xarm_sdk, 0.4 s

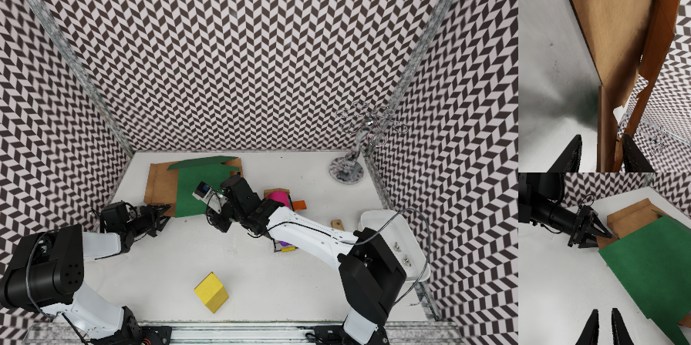R 311 106 179, 32 76 -57, 92 -39 0, 14. L 387 295 45, 73 -50 -47, 50 -6 86, 37. Camera -42 -53 797, 64 0 -77, 0 -100 -1
right.set_servo_cartesian([311.3, 105.8, 178.9, 179.8, -55.2, 67.2])
right.set_gripper_position(129)
left.set_servo_cartesian([387.1, 294.7, 44.6, 118.4, 11.8, 62.1])
left.set_gripper_position(348)

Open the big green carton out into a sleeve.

right.set_servo_cartesian([311.3, 106.0, 179.1, 179.7, -55.3, 67.3])
right.set_gripper_position(126)
left.set_servo_cartesian([387.5, 294.4, 44.8, 118.4, 11.8, 62.1])
left.set_gripper_position(0)
